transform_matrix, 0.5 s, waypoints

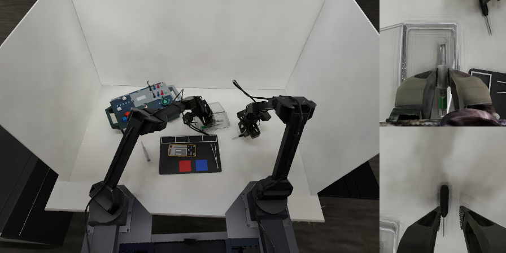R 359 -299 32, -1 -1 -100, -94 -34 1, 21. L 430 -145 54, 6 -49 -87, -99 -15 2, 14. Camera -193 10 961, 55 -3 -84, -5 -100 0
right matrix: 0.341 -0.940 -0.009 0.359 -0.940 -0.340 -0.006 -0.299 0.003 0.011 -1.000 0.032; gripper: 0.021
left matrix: 0.137 -0.989 0.060 0.430 -0.859 -0.149 -0.490 -0.145 0.493 0.015 -0.870 0.054; gripper: 0.014

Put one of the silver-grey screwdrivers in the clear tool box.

right matrix: 0.341 -0.940 -0.008 0.359 -0.940 -0.341 -0.007 -0.299 0.004 0.010 -1.000 0.033; gripper: 0.020
left matrix: 0.110 -0.991 0.081 0.441 -0.850 -0.136 -0.509 -0.153 0.515 -0.013 -0.857 0.047; gripper: 0.000
